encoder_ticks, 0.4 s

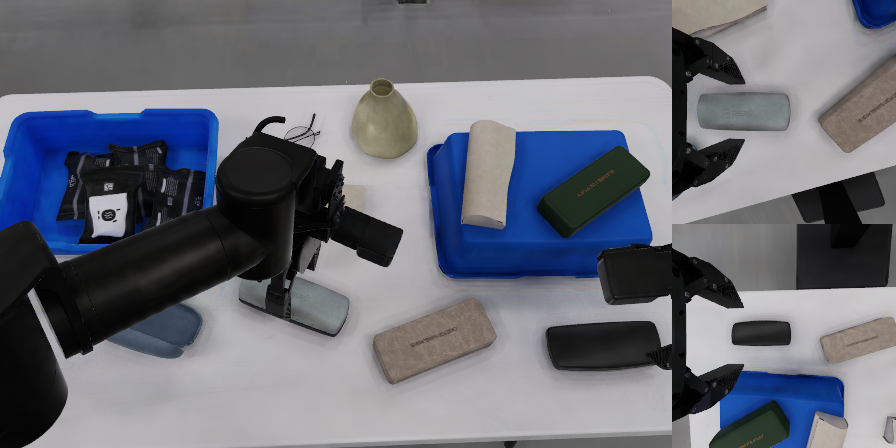R joints -46 -83 65 -125 4 39 63, 363 -371 143, 9 1 -100, 100 3 9, 83. L joints -64 14 -86 -69 -18 33 -84, 448 58 39, -18 7 -98, -90 38 19, 82. Camera 136 7 852, 46 -1 -89, -3 -100 0
1524,1099,2790,625,2093,2497,2770,83,1323,2211,1072,1258,1846,2420,1095,82

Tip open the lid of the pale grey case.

1524,1099,2790,625,2093,2497,2770,83,1332,2201,1069,1282,1845,2409,1105,63
